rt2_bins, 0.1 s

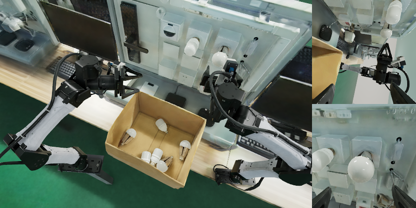R 282 -205 489, 99 -15 -2, -15 -99 1, 86. L 242 103 431, 23 -95 -21, 15 -18 97, 77. Camera -173 8 982, 51 3 -86, 8 -100 1

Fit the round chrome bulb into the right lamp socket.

1 128 128 128 128 128 128 15 128 128 128 128 128 128 38
